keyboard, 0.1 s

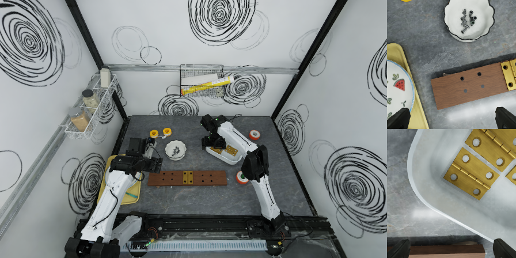R 130 797 514, 2 100 5, 100 -2 1, 87. L -188 700 371, 12 86 49, 98 -1 -22, 89. Camera 900, 2 77 64, 100 -2 0

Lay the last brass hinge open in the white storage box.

R> a6 s5 q4
